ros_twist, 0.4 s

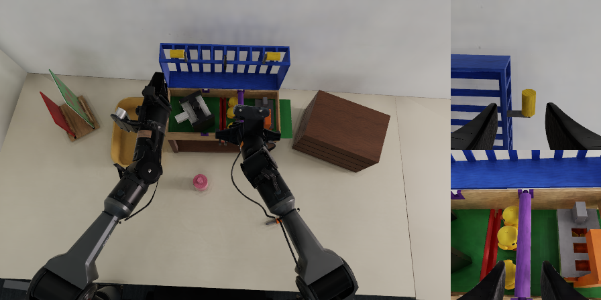R 494 -64 243, 70 11 -70, 6 -99 -10, 29. L 537 144 369, 100 -5 -3, 3 0 100, 37. Camera 195 -3 1002, 28 -2 -96, 5 -100 3

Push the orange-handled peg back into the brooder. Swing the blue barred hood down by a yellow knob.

right_twist: {linear: {x: -0.076, y: -0.044, z: -0.052}, angular: {x: -0.22, y: 0.11, z: 0.54}}
right_gripper: {position: 0.036}
left_twist: {linear: {x: 0.052, y: -0.041, z: 0.017}, angular: {x: -0.01, y: -0.01, z: 0.00}}
left_gripper: {position: 0.038}
